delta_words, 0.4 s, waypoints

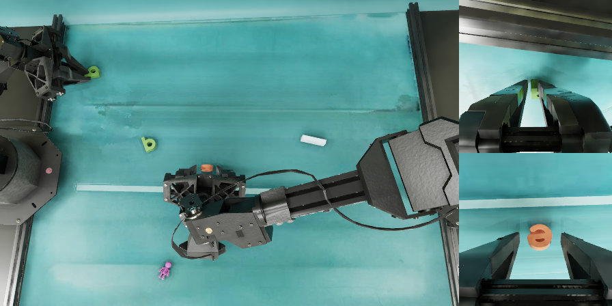R -52 673 147, -3 82 58, -100 -4 2, 36. L -344 678 374, 48 87 11, -21 0 98, 6. Camera 692, -1 96 27, 100 1 0

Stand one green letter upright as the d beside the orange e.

R right 5 up 41 near 9 tipnear 2 cw 3 tipleft 1 open 1 L right 4 up 30 away 1 tipaway 2 cw 4 close 6
